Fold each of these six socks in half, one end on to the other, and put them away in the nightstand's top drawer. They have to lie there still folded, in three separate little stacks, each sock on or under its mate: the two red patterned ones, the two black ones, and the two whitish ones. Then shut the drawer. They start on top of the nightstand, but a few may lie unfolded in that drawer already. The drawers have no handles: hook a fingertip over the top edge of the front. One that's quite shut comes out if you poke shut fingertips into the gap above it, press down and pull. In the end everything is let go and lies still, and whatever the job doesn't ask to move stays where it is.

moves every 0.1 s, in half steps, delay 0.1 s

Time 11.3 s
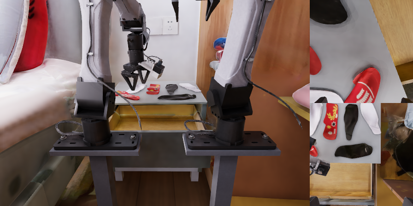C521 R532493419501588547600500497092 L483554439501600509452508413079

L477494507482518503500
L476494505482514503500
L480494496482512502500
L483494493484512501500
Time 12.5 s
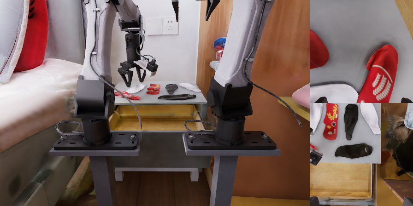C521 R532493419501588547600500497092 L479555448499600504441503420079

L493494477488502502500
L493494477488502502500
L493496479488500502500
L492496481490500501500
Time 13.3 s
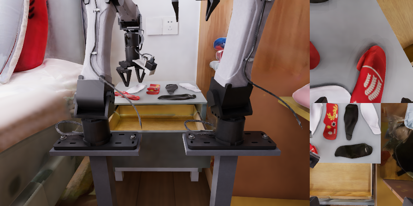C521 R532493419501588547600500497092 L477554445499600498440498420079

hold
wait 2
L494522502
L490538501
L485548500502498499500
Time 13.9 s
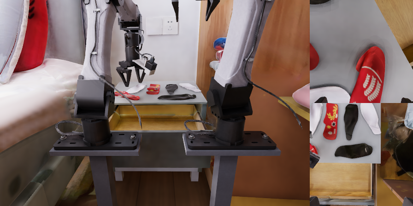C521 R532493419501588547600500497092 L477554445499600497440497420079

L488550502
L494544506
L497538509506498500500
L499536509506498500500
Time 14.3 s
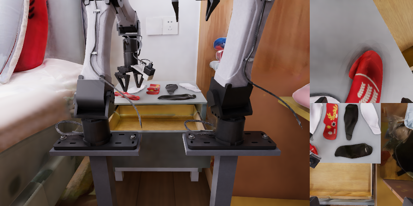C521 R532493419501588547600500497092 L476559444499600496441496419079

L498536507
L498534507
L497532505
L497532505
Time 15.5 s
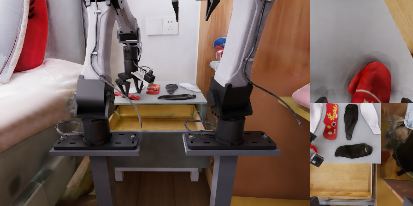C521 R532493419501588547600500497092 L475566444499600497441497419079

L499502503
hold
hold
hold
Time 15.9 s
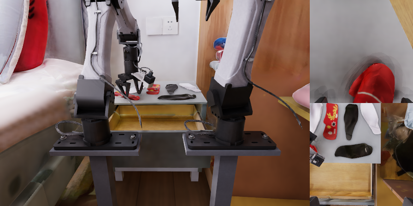C521 R532493419501588547600500497092 L475567445499600499441498419079

hold
L499506498
L499510498
L499516496
L499518498
L498514501500498500495
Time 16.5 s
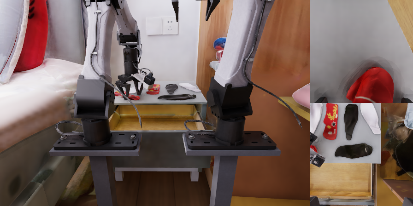C521 R532493419501588547600500497092 L475568444499600498441498419079

L498512501500498500495
L497510499500498500493
L497510497498498501493
L496510495498498501493
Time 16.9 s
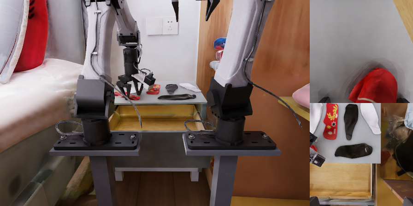C521 R532493419501588547600500497092 L476568445500600499441499419071

L496510495496500501493
L496510495496500501493
L498510494496500501493
L498510494496500501493
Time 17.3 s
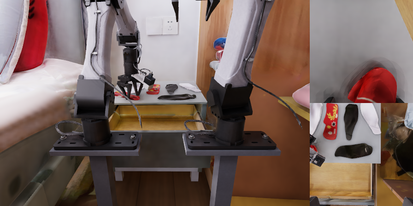C521 R532493419501588547600500497092 L475568445500600500442500419061

L498510494496500501493
L498510494496500501493
L498510494496500501493
L498510494496500501495
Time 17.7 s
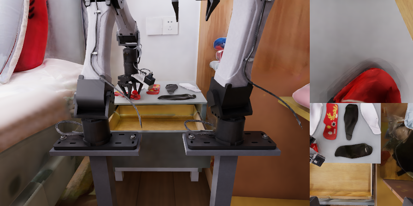C521 R532493419501588547600500497092 L475568445500600500442500419056

L498510494496500501495
L498510494496500501506
L498510494
L498510494
L498510494
L498510494
L498510494
L498510494
L498510494
L498486494
L498462494
L498420494
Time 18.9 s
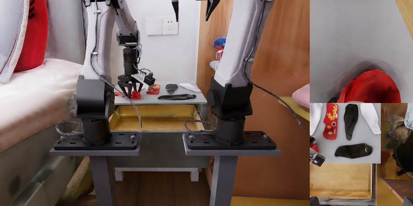C521 R532493419501588547600500497092 L475568445500600499442499419056

L499380496
L508348487501490502500
L515332466501480502500
L514366458498482501500
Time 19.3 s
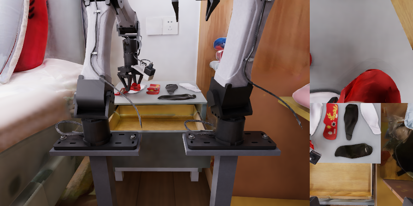C521 R532493419501588547600500497092 L476557446500600498444499417056

L525400440498482501500
L543434422496484501500
L558444409496482501500
L544450428498486501500
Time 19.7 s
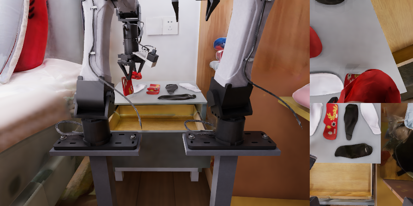C521 R532493419501588547600500497092 L479546440500600498453498412056

L539458431503484501500
L540468427503480501500
L552474412503478501500
L544468440506484500500
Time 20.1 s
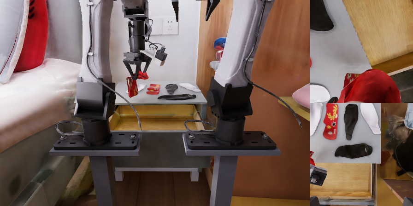C521 R532493419501588547600500497092 L486544429499600495460495409056

L540480446508482500500
L537494444508478500500
L546508431506478498500
L541496458510482497500
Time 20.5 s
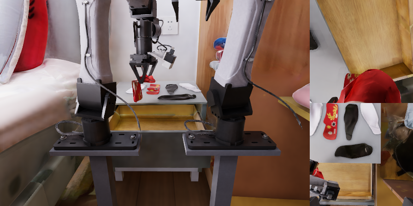C521 R532493419501588547600500497092 L491545418497600493467492406056

L532510475513480496500
L528530483515478495500
L530550474513478496500
L528530489515484493500
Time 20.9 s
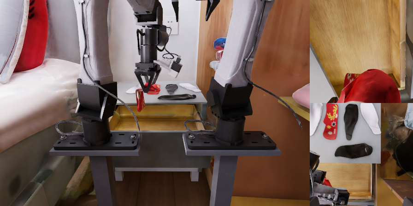C521 R532493419501588547600500497092 L494552410496600491477491403056

L526532504519484492500
L523540514519482492500
L519554507517482493500
L520542511515486493500
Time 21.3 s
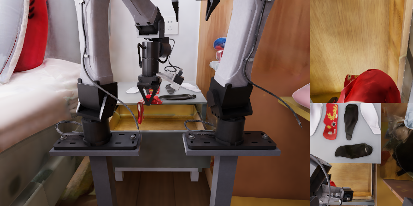C521 R532493419501588547600500497092 L495562406496600493486492401056

L521540514513490494500
L522538516513492494500
L520536511511494495500
L518530509509496495500
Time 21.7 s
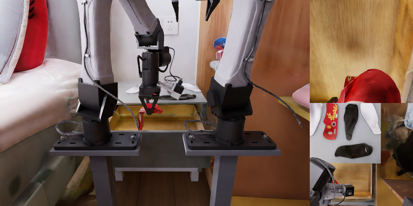C521 R532493419501588547600500497092 L495570406497600495493494400055

L518522511509498495500
L519516513509500495500
L518514509507500496500
L517512507508500498500
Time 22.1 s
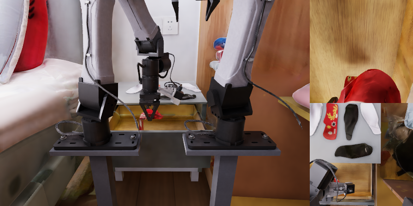C521 R532493419501588547600500497092 L496575406498600496496496400055

L516512505508500498500
L516512505506500498500
L515508508506502498500
L513502508506502498500
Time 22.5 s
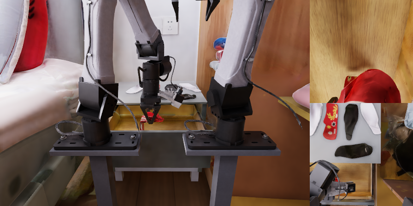C521 R532493419501588547600500497092 L496577405498600496497496400055

L513496508506504498500
L513494507506504498500
L512494505506504498500
L512494505506504498500
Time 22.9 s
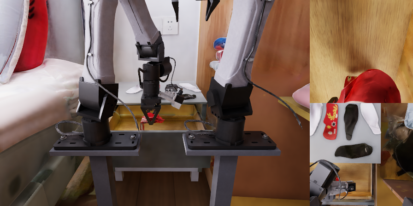C521 R532493419501588547600500497092 L496578406498600496498496400055

L508494506
L504494505
L502494506
L501494504
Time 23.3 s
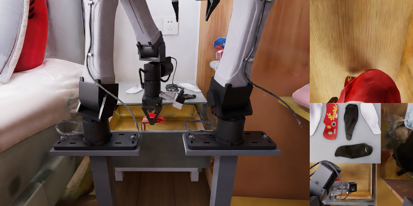C521 R532493419501588547600500497092 L497578406499600497496497400055

L501494504
L503494503
L501494504
L501496504
L501496502
hold
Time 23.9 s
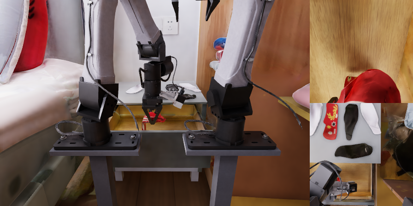C521 R532493419501588547600500497092 L498578406499600498496498400055

hold
hold
hold
L473516500
L448530501
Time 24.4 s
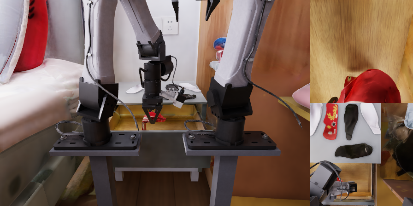C521 R532493419501588547600500497092 L498578406499600498496498400055

L444532501
L436532509
L435532514503504497500
L445528513501506497500
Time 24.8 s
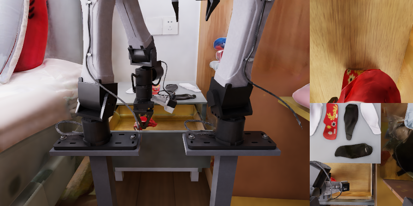C521 R532493419501588547600500497092 L489582405498600498498498400055

L444532509501506497500
L449536510501508497500
L448540501497508499500
L456542499496506499500
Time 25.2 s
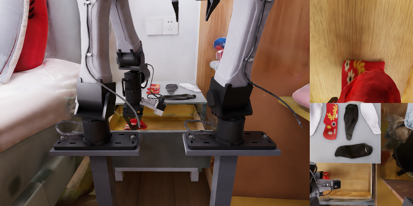C521 R532493419501588547600500497092 L480585407499600500499500400055

L466538498496508499500
L472536496496506499500
L475532495496506499500
L481526493496504499500
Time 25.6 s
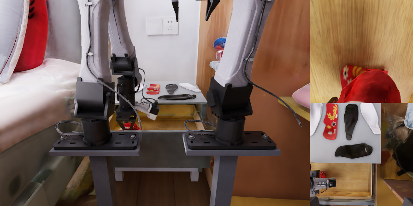C521 R532493419501588547600500497092 L475589408499600500498500400055

L485526492
L487528492496504499500
L488532489494502500500
L488532487494502500500
